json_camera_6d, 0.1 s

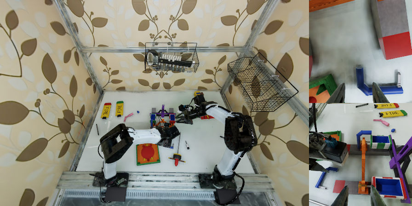R 154 110 849, -85 35 41, 1 -75 66, 30. L 64 263 865, 10 36 93, 97 18 -18, 37. Camera 871, -2 -64 -77
{"right": {"position": [0.154, 0.110, 0.849], "rotation": [-0.533, -0.566, -0.628, 0.012, -0.748, 0.664], "gripper": 0.030}, "left": {"position": [0.064, 0.263, 0.865], "rotation": [0.233, -0.915, 0.330, 0.967, 0.182, -0.176], "gripper": 0.037}}

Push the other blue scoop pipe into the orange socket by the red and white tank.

{"right": {"position": [0.157, 0.103, 0.844], "rotation": [-0.518, -0.557, -0.648, 0.019, -0.766, 0.643], "gripper": 0.030}, "left": {"position": [0.069, 0.265, 0.875], "rotation": [0.184, -0.929, 0.321, 0.978, 0.139, -0.158], "gripper": 0.037}}
